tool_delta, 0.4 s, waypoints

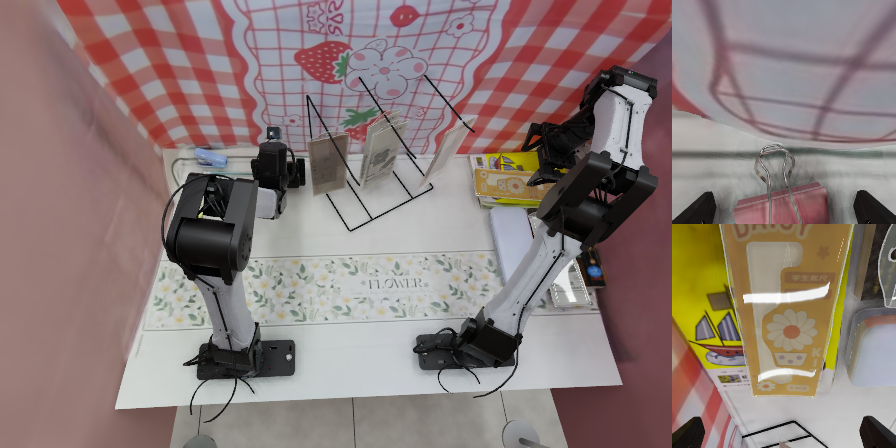R 466 686 448, -19 98 3, -8 2 -100, 94. L -134 773 503, -2 61 79, 100 0 2, 84. Camera 799, 1 92 39, 100 -1 0

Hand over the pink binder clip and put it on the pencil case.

R498502504498497499501 L497499503501499499499
